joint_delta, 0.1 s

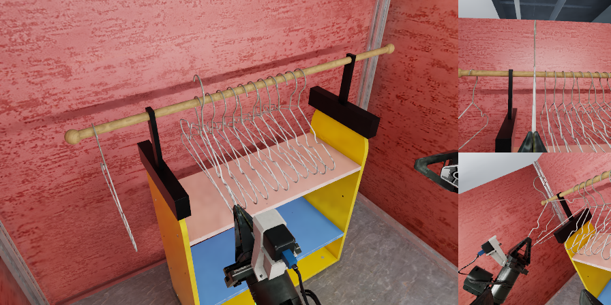R joints 27 69 114 -33 -28 35, 211 -103 629, 56 81 17, 77 -43 -47, 70. L joints -35 65 78 19 -28 14, 313 180 592, 89 -5 46, -7 -100 2, 2. Camera -2 351 952, 73 -37 -57, -47 -88 -3

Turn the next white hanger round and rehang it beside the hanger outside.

R500500500500500500501 L537377510318614437498
